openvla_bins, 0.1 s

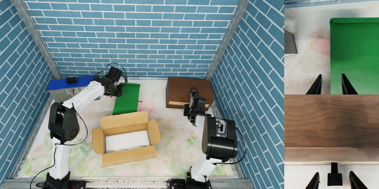R 302 83 997, 6 -19 98, 100 8 -4, 47. L -163 -13 961, 2 15 99, 100 6 -3, 32. Camera 875, 2 -64 -77

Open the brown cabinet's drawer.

128 128 128 128 128 128 9 128 128 128 128 128 128 86
